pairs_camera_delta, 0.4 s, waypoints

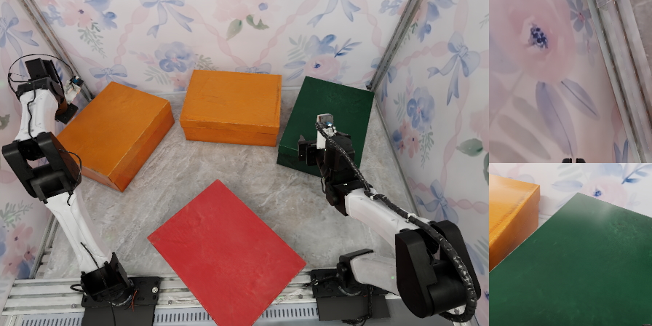R 219 -77 849, -3 -63 77, 99 -13 -7, 94. L -610 -162 946, -48 10 87, 77 53 36, 3. Camera 858, -1 -53 -85

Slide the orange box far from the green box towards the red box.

L: position x=+2 y=+27 z=+42 rotation rx=-9.4 ry=-1.1 rz=+0.0 grip=-1
